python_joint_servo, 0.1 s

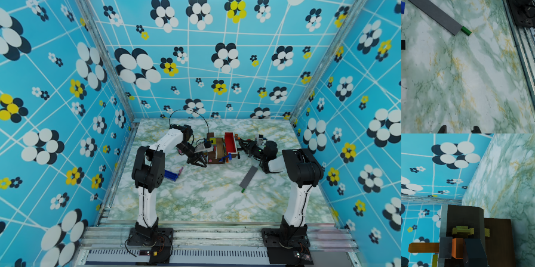R joints 5 121 48 61 -42 74, 475 -160 94, 69 71 -12, 2 -19 -98, 18. L joints -20 117 95 -75 52 72, 304 57 138, -35 -71 -61, -92 13 37, 21. Camera -118 69 883, 64 1 -77, 1 -100 -1
right.servo_j([0.081, 2.105, 0.845, 1.067, -0.727, 1.285])
right.gripper.move(0.018)
left.servo_j([-0.344, 2.041, 1.654, -1.311, 0.901, 1.261])
left.gripper.move(0.021)

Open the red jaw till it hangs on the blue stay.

right.servo_j([0.082, 2.100, 0.840, 1.067, -0.737, 1.285])
right.gripper.move(0.017)
left.gripper.move(0.022)
